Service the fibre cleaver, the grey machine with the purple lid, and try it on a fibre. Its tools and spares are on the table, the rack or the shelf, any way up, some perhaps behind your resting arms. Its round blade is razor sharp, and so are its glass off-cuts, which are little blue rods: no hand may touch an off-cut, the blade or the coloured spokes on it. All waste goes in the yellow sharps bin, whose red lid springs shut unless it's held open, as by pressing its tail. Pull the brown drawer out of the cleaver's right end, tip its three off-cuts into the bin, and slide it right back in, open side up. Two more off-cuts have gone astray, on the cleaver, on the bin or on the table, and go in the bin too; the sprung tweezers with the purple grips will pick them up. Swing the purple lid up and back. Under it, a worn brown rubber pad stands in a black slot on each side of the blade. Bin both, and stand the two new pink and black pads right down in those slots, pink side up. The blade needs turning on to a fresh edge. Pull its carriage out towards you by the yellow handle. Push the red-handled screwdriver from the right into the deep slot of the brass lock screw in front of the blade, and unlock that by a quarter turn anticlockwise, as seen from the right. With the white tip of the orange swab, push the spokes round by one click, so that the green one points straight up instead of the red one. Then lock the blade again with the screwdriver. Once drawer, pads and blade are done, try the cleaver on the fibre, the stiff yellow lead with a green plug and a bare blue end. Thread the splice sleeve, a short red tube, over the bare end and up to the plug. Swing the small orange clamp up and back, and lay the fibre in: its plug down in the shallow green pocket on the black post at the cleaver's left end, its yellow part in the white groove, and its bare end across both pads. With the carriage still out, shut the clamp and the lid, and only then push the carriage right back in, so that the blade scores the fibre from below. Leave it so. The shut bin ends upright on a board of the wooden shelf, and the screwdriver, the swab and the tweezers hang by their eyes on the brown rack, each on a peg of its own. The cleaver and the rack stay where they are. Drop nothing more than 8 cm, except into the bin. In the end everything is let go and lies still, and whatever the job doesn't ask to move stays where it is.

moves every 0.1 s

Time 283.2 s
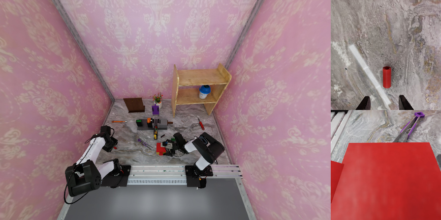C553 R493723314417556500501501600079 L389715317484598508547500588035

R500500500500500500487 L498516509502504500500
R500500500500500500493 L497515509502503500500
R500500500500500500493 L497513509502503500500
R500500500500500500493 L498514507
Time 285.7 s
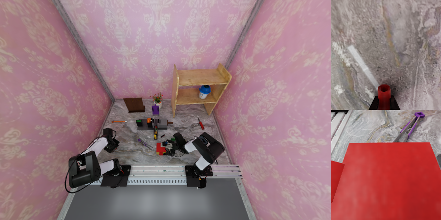C553 R493723314417556500501501600076 L388725318485599508548500588013

hold
hold
L500500501500500500506
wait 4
R500485499499500499490 L501482498500499500500
R501470499498500498490 L501465496500497500500
R501453500 L515454498502498500500
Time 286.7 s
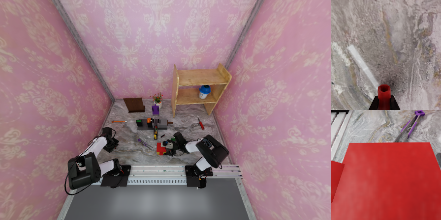C553 R494719313419559500502503600076 L388720319485598510547499588013

R498442502500500502490 L531454498502500500500
R504450510501505502490 L544473492498502499500
R512462516500510502490 L545489486495501500500
R518470522499515501490 L540497486494500501500
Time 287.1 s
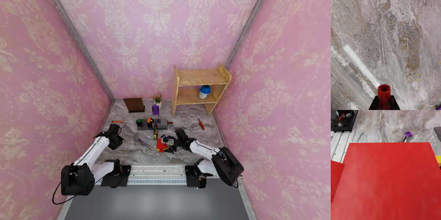C553 R496705315419558504507502600076 L403712320488598512556497583013

R513478521500513501490 L524497490496497502500
R510475523502512503490 L523496494498497502500
R509473525504512504490 L527494497501499502500
R512470529505514505490 L537493498501503502500
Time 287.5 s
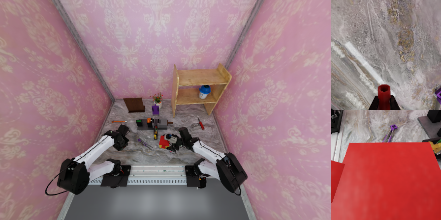C553 R501703319422561513521506598076 L414712318488599510560499580013

R507471527506512505490 L526494499
R507470527507512505490 L525494499501499502500
R509471528506513505490 L528495498501500502500
R513469532507515505490 L537496498501504502500
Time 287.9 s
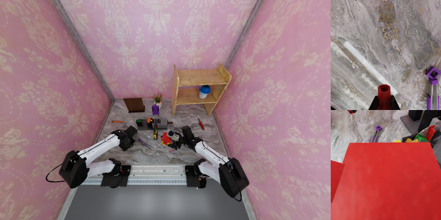C553 R506700324424561523534506594076 L425712317488599510565500576013

R508470528508511505490 L525496499
R507469528508511504490 L525496501502500501500
R509468529508512504490 L529495502502500501500
R513466533508515504490 L539495502502503501500
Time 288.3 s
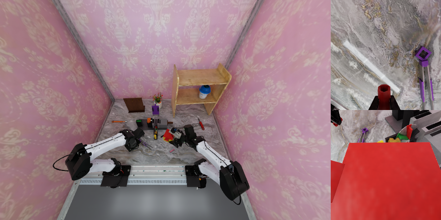C553 R510698329428562532545506589076 L436712316488599510569501572013

R510468529508512504490 L530496503
R510466530509513504490 L529497502503501500500
R512465531509514504490 L531497502503501500500
R516461536509517504490 L539498502502503501500
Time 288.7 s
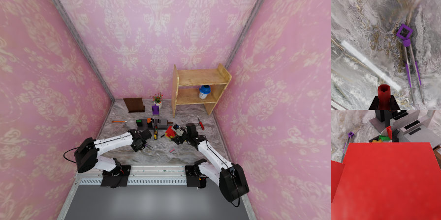C553 R515695334434563541557506582076 L447712315488599511573501569013

R512463532510513504490 L530498503502502500500
R512461533510514504490 L530499503502502500500
R513462532510514503490 L531499501502503500500
R517460536510517503490 L539500501502504501500
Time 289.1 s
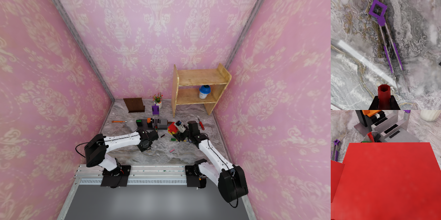C553 R520691340440563549567506574076 L459713316489599512576501565013

R514462532511514503490 L530499500502503501500
R515462533511515503490 L529500501502503501500
R516462534510515502490 L530501501502503501500
R519459537510518502490 L538503501502505501500
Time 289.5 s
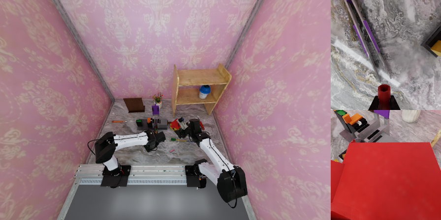C553 R524687345448563557577505564076 L471715315491599513579500561013

R515462534511515502490 L528502500501504501500
R518462536511516502490 L526505501501503501500
R522462538510519502490 L527508501501503502500
R523460539510519502490 L529510501501504502500
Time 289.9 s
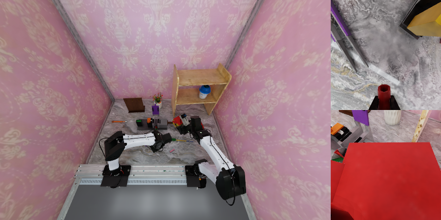C553 R530683351458564564585504552076 L482718315491599513582500557013

R525454543512522502490 L519514499501503502500
R527452545512523501490 L506516500
R524457540511520501490 L498513501
R526457539511521501490 L496512501
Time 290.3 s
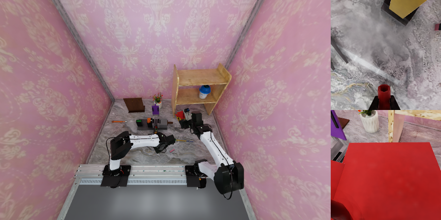C553 R536677359471564571593503536076 L486722315492599514583499555013

R525459535511520501490 L494511500
R523460535511519501490 L494510500
R521461533512517501490 L493509500
R519462530512515500490 L492507500
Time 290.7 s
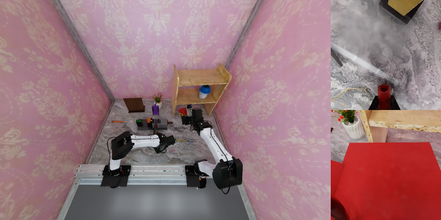C553 R541673364482565574598502522076 L487724315493599514583498555013

R518464527512513500490 L492505499
R516464525512511500490 L492504500501500503500
R515465524512510501490 L492504499501500503500
R513465524513510501490 L493503500501500503500
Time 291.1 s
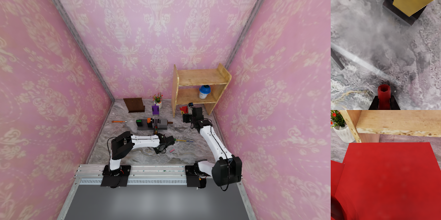C553 R544672367488566574599502515076 L485725315492599514583499555013

R512465524513509500490 L496501500
R512465524513509500490 L498500500
R511465522513508500490
R509466520513507500490
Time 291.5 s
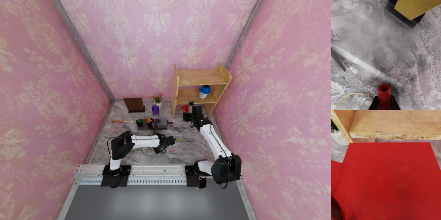C553 R545671368491566575599501511076 L485725315491598515583499556013

R508468519513506500490
R507469518513505500490 L499500499
R507469518513504501490 L499500499
R506469518513504501490
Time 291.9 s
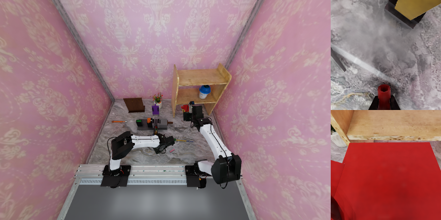C553 R546670369493565576600501509076 L485725315491598515583499555013

R505471517512504501490
R503475515511503501490
R501482512509501501490
R500489508506500500490
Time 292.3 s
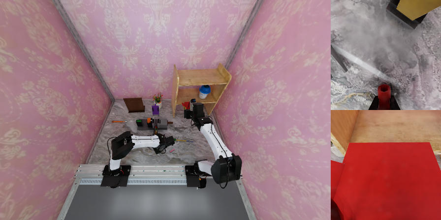C553 R547664372495559581600501506076 L485725315490598515583500555013

R500494505504500500490
R499497503
hold
hold
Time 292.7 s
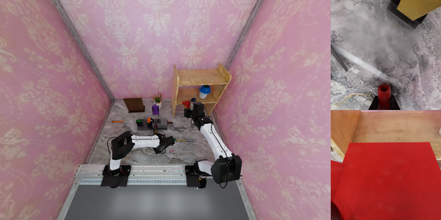C553 R547662373495556583600501506076 L484725315490598515583500555013

R500502499
R500502499
R500502499
R500502499
R500502499
R500502499
R500502499
R500502499
R500502499 L500500500500500500521
R500502499 L500500500500500500521
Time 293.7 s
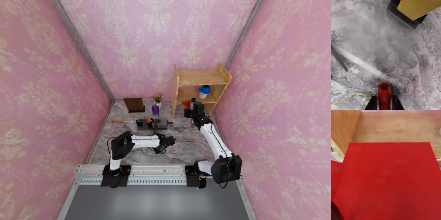C553 R547662374495556583600500506076 L484725315490598515583500555026

R500502499 L500500500500500500514
R500502499
R500502499
R500502499
R497500509500498500490 L500485499
